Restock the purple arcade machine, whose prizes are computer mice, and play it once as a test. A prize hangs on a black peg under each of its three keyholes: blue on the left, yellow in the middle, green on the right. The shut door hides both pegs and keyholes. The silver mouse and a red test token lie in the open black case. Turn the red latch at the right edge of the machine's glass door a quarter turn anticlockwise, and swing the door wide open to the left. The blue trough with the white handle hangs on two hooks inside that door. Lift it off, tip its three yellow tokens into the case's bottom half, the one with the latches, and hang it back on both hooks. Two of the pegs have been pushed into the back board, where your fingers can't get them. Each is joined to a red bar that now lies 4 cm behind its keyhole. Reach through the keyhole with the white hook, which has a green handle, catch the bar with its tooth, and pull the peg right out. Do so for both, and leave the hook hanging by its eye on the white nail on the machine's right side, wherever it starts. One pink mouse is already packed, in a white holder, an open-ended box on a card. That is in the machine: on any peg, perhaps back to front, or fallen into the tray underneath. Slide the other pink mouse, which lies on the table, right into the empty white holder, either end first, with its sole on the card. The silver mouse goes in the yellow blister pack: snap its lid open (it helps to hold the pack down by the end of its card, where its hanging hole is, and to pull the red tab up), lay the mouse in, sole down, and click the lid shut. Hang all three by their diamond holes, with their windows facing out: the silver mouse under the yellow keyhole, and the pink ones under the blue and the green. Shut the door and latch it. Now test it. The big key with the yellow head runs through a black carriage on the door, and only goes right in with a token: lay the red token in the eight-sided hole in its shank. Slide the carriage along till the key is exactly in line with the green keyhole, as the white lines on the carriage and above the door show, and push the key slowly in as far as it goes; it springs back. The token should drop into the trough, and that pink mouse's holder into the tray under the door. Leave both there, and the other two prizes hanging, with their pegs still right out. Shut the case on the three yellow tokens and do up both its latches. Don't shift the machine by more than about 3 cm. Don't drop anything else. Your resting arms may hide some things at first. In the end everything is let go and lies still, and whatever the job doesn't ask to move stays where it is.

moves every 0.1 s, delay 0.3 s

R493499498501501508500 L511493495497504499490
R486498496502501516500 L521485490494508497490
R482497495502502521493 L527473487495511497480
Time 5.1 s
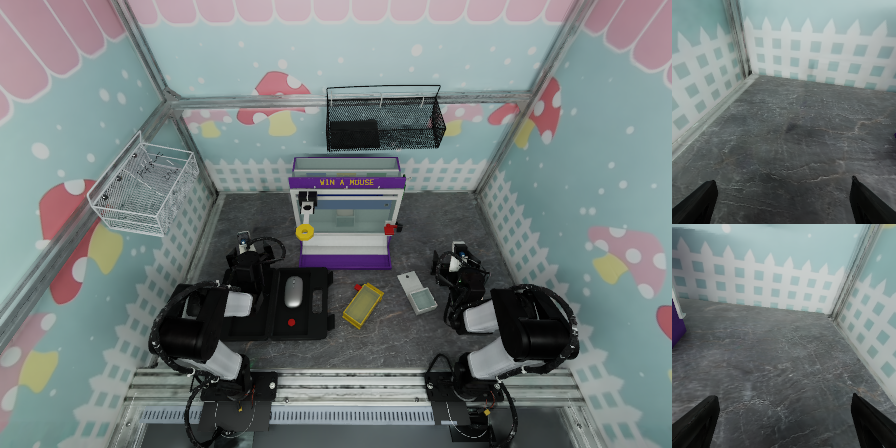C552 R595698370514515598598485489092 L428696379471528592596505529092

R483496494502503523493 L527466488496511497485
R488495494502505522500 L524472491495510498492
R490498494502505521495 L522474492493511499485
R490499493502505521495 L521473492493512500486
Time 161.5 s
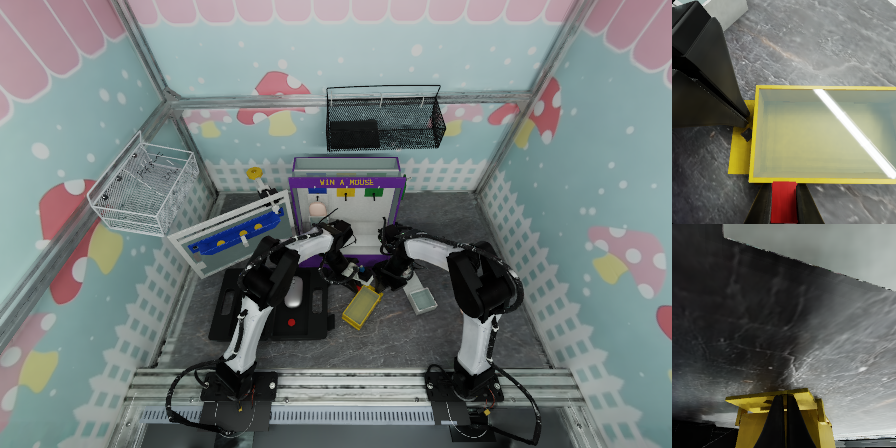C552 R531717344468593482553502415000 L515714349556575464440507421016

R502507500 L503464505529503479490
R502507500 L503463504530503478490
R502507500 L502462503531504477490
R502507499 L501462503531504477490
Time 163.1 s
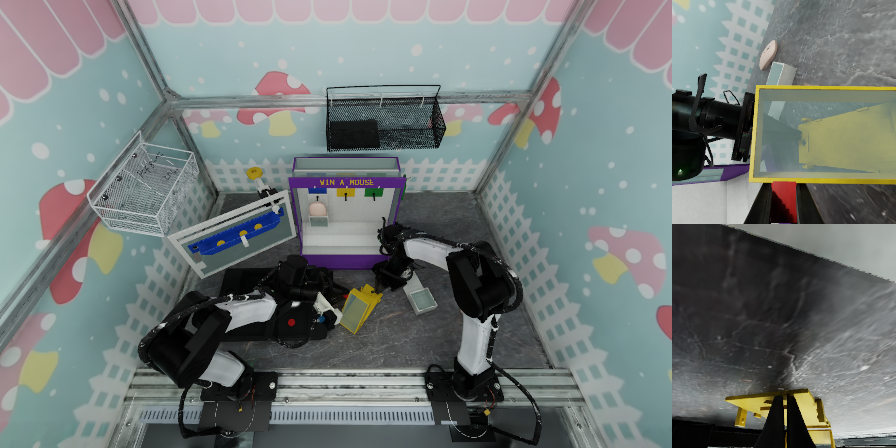C552 R531717344468593482553501415000 L505695336593534512472589465016

R502507500 L495496488517501490490
R502507500 L497497493512500494490
R502507500 L499497496508499497490
R502507500 L500498497505500499519
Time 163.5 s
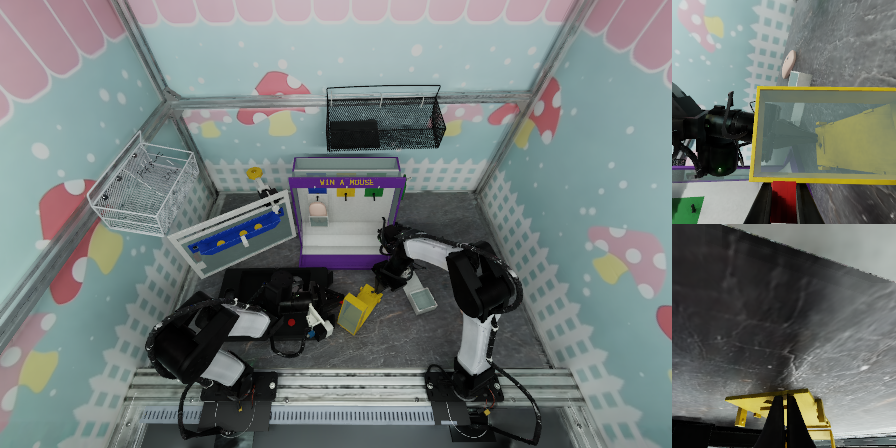C552 R531717344468593482553501415000 L502694332597518515485597482016

R502507500 L500498496504501500519
R502507499 L495497501506502500518
R502507500 L491493506507502499500
R502507500 L492490507507503498500
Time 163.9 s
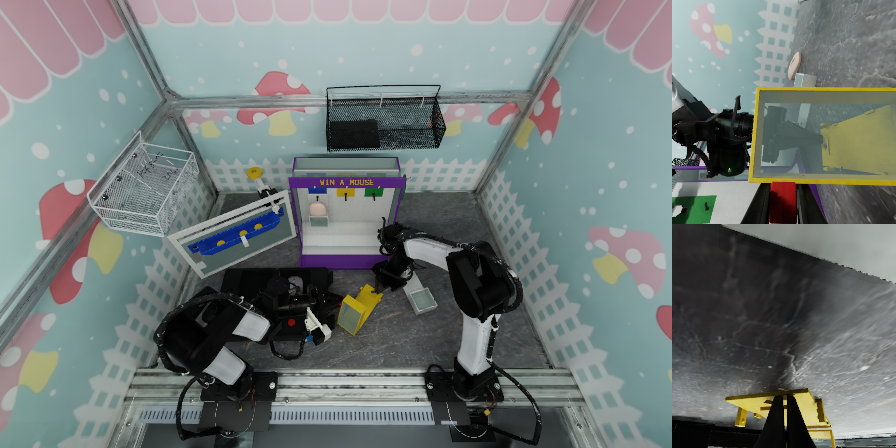C552 R531717344468593482553501415000 L502694331598516515486598484033

R502507500 L492489508507502497500
R502507500 L493489506506501497500
R502507500 L492492505505500498500
R502507500 L492492505505499498500
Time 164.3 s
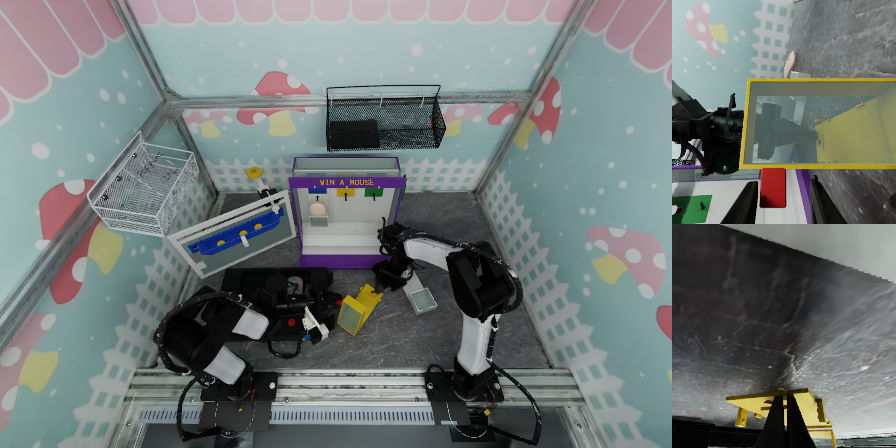C552 R531717344468593482553501415000 L500695332597517514485598484036

R502507500 L492492505505499498500
R502507500 L492492505505499498500
R502507500 L495492503505500498500
R502507500 L497491502506500498500
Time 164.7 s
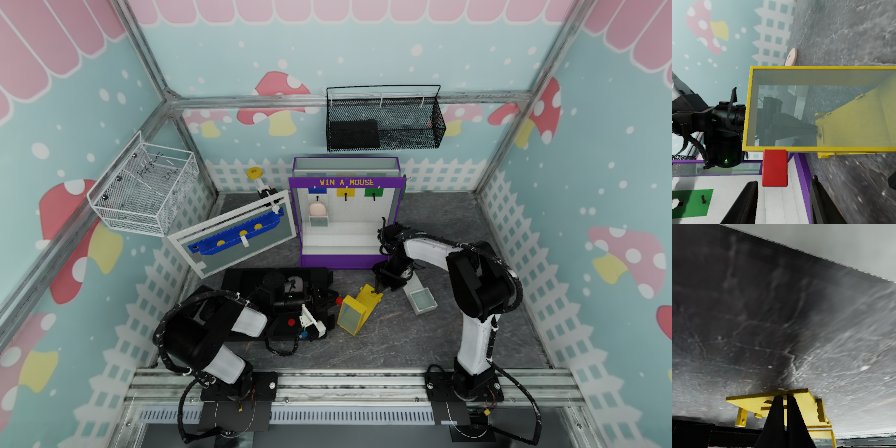C552 R531717344468593482553501415000 L498695334597517515485598484036

R502507500 L498491500506501498500
R502507500 L498491501506501498500
R502507500 L499491501506500498500
R502507500 L499491501506500498500
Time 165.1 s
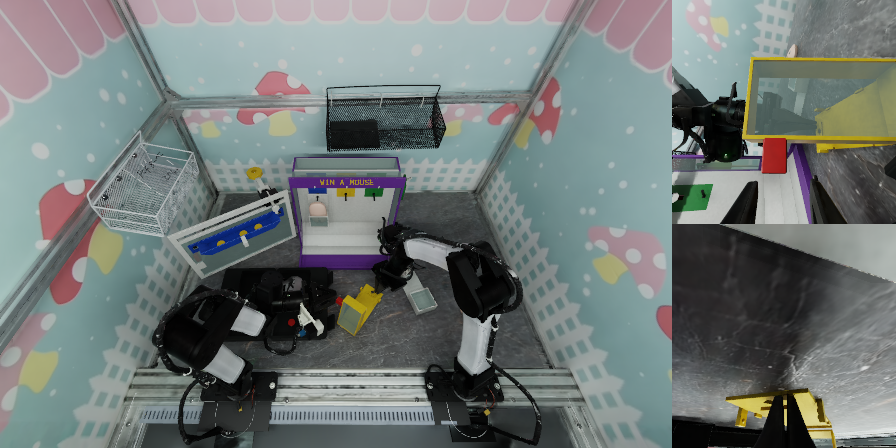C552 R531717344468593482553501415000 L496695335597517516486597483036

R502507500 L499491501506500498500
R502507500 L499492501505500498500
R502507500 L499493500504500498500
R502507500 L500496499
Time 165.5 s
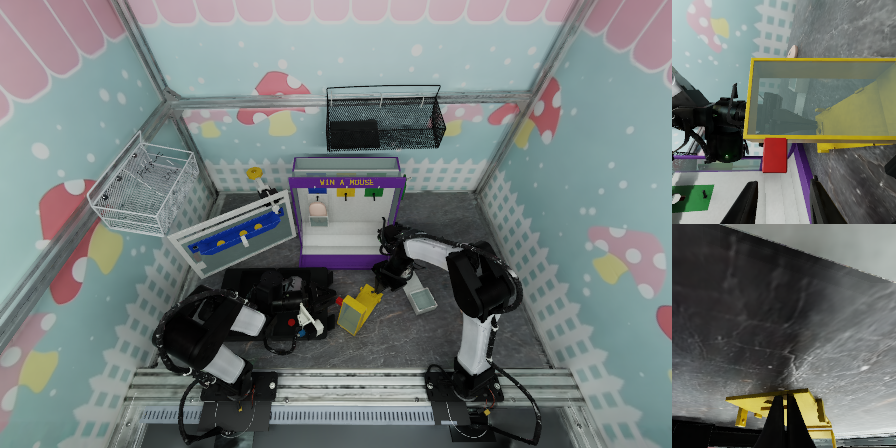C552 R531717344468593482553501415000 L496695335597516516486598485036

R502507500
R502507500
R502507500
R502507500
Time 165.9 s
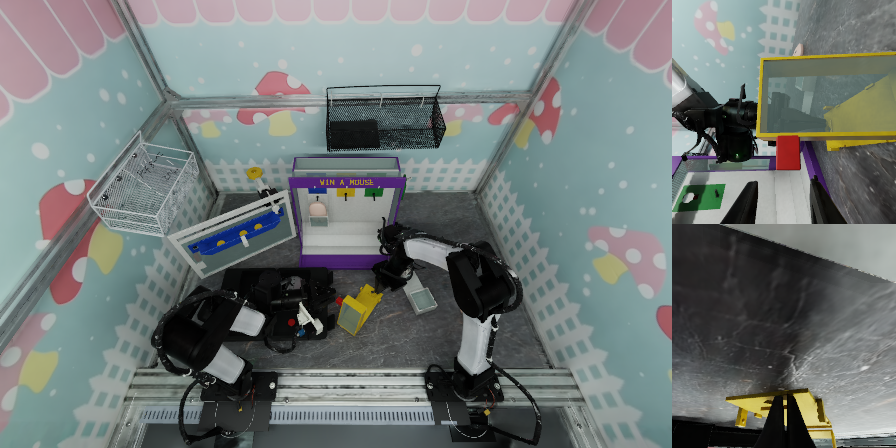C552 R531717344468593482553501415000 L496693335598514517488599489036

R502507500
R502507500
R504492498500498498500 L493498504496498501505
R505477496499497497500 L487495509493497501505
R506463494499496497500 L481493512490496501500
R505463497500496498500 L487497509490497501500
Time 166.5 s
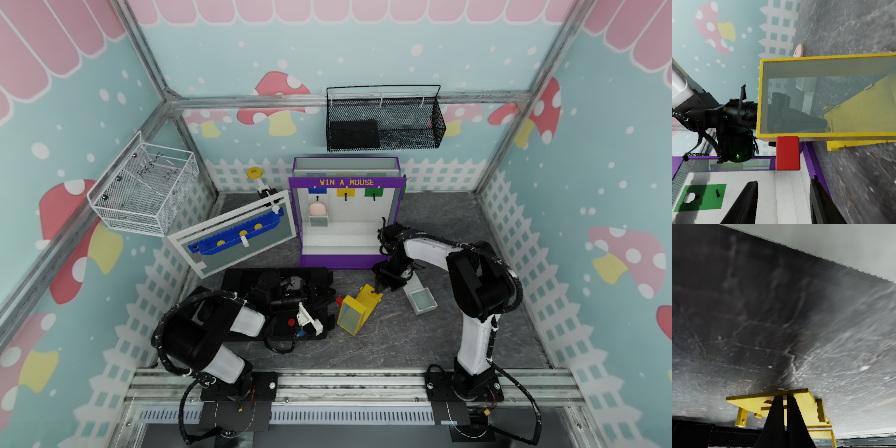C552 R531717344468593482553501415000 L496693335598514517488599489038

R517462497505490498514 L491502507486493501500
R530461494508484498512 L492505506483489500500
R529464496509485499509 L492505507485488500500
R534469495510481499513 L491508508483484500500
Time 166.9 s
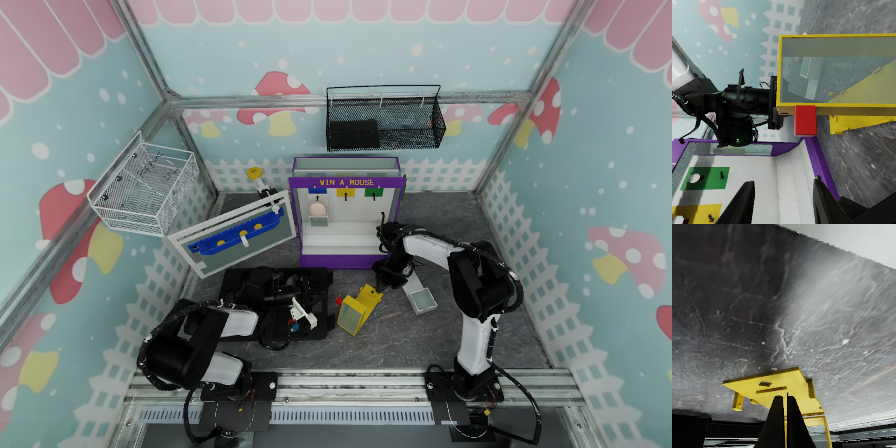C552 R532713343472593477556496417003 L491690338597515521489598483041

R539477492510478498514 L490512509481481501500
R541479490509475498521 L489512510479478501505
R540478489509473498514 L488512510478476500505
R534477493510472498520 L488514510477476500500
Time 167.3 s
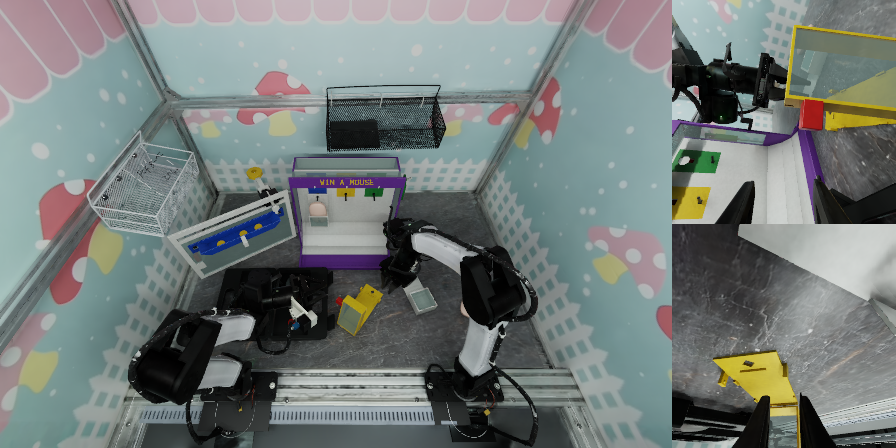C552 R540707340477595479569501428025 L488690339594517531492595470041

R531479494510472498513 L486517510476475501500
R528480496509472498519 L486516512476474501500
R527481498509473498513 L485515512477473501500
R525481499510473498521 L484515512477473501505
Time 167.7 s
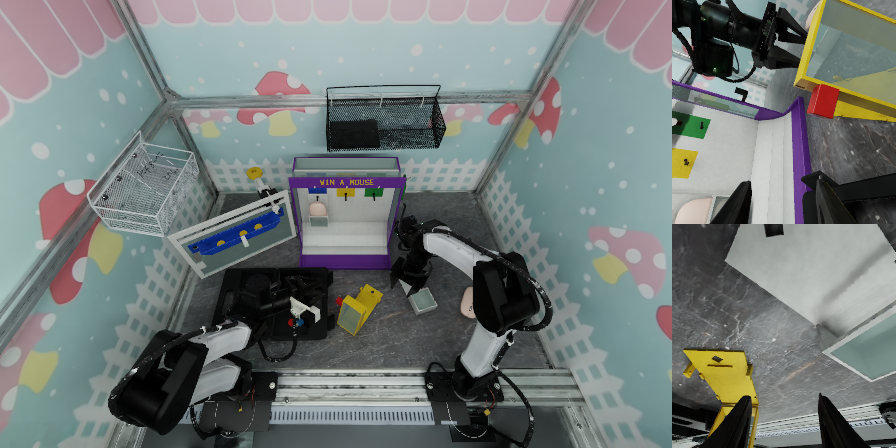C552 R550704338484597481585503447051 L486691340586523545501589454045

R523481500510473498514 L483513513477473501505
R521482501512473498520 L483510513479473501500
R520484502512473498513 L484505512480474500500
R520486501513474498509 L485504510481475500500
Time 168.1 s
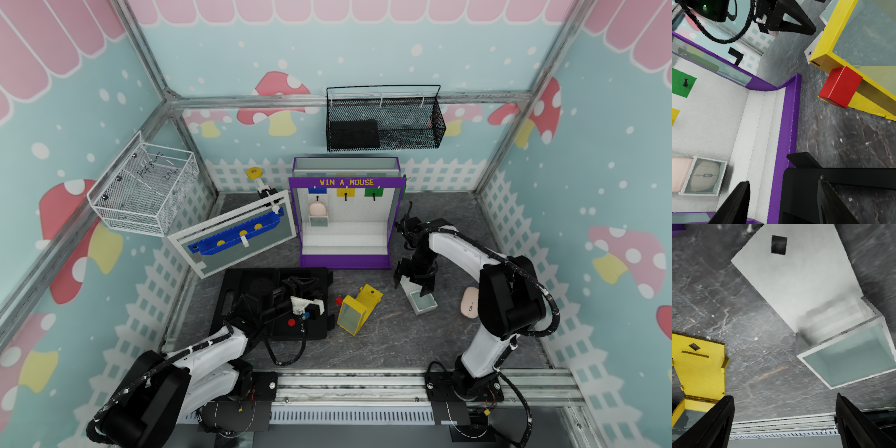C552 R557702337490598484595504470077 L483694341575534557512578438049

R520486503514474498500 L484504510482475500500
R521487502514474498500 L485504509482475500505
R522487502514473498500 L485505508482475500505
R522487504514474498500 L485504508482476500500
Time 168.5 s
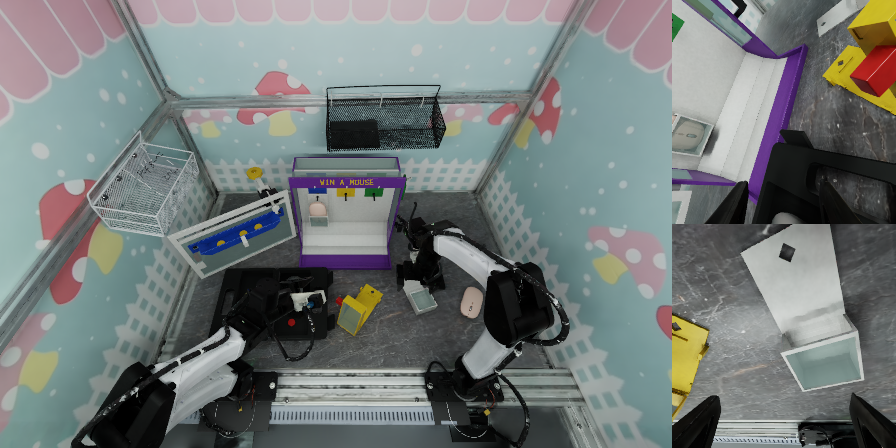C552 R561701337495599488600504492091 L480695342564544564524567430049

R522487506514475498500 L485505507482476501500
R516498503510482499500 L486505506482476501500
R510510498506488500500 L487504505482476501500
R505509498504493501500 L486503505483476501505
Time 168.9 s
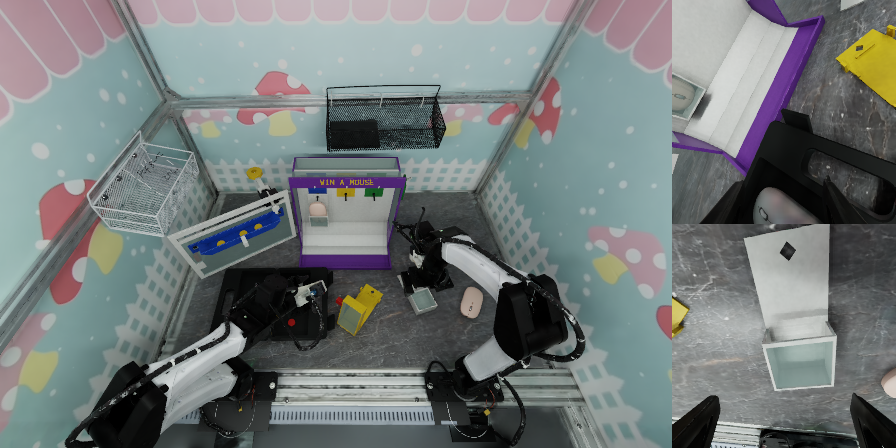C552 R568701336500600497598501519091 L477696344548557567541553426054

R503500503505496501500 L485502505483476501505
R501492508506498502500 L485502504483477501505
R502491507506499502500 L486502503483477501500
R502491506505499501500 L485502503483477501500
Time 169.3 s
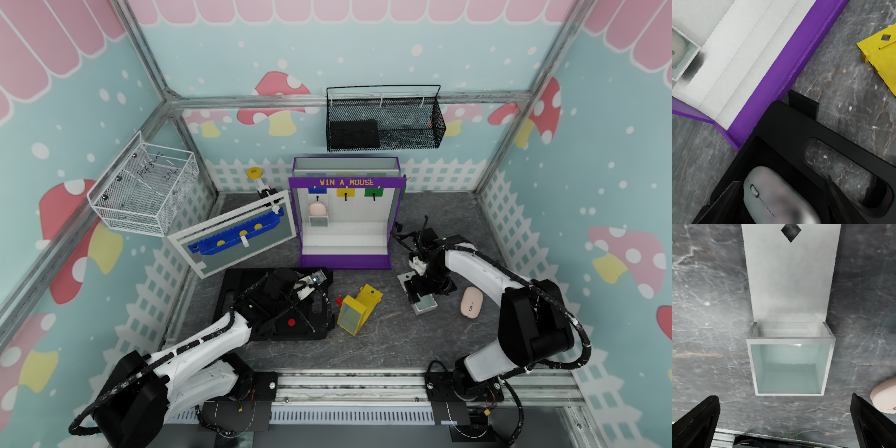C552 R571706334501600497596500528091 L475697344535568564556539427058

R502491505505499501500 L483503503483476501500
R502491504504500501500 L483503503483476501500
R502492504504500501500 L483503502483476501500
R502495503 L485502501482477501505
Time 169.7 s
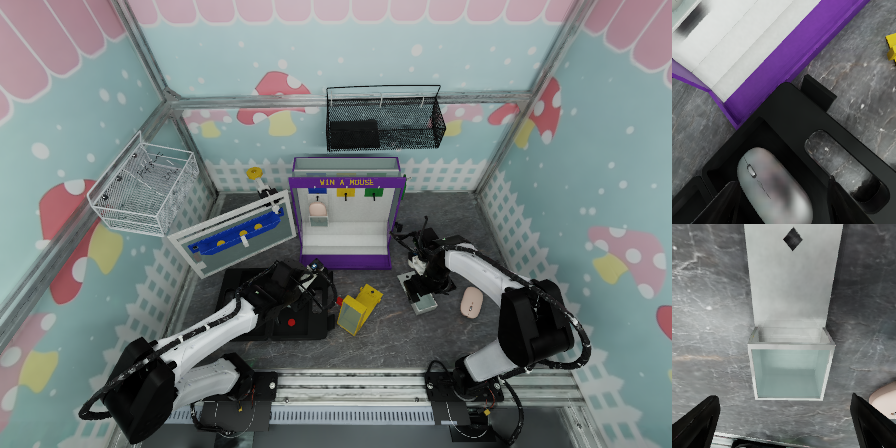C552 R571705335500600498596500530091 L473698345524579557570527434060

R501498502 L487502500482478501505
L487502499482479501500
L488503498481479501500
L488503497481479501500
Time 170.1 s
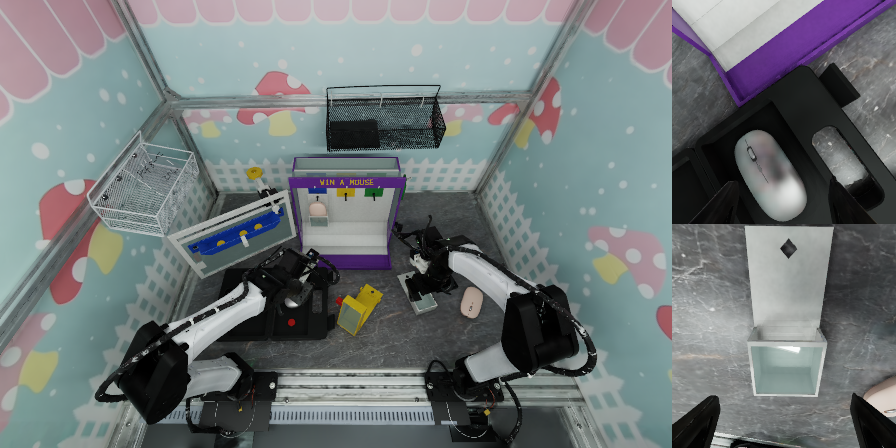C552 R571704335499600501596500530091 L471698346513587547583516446065

L488503497480479501500
L487503496480479501505
L487502496480479501505
L488502495480480502505
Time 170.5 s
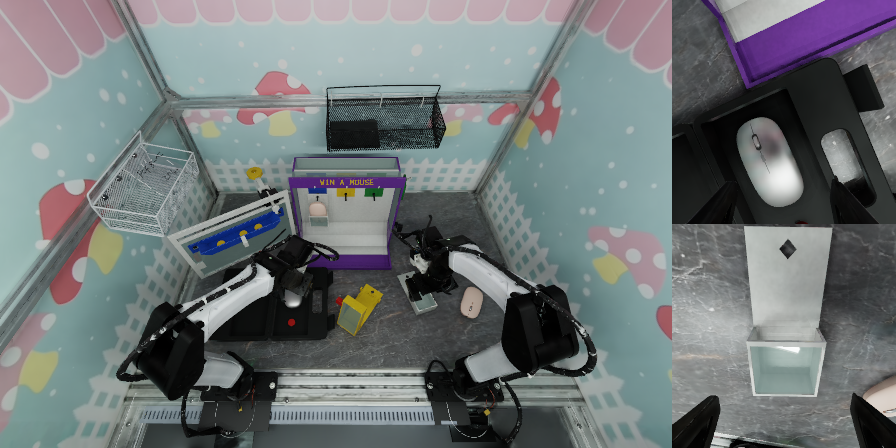C552 R571704335499600501595500530091 L469698348507593535591508460065

L488502494480480502500
L489502496481480501500
L489503498481480501500
L491505498485485502500
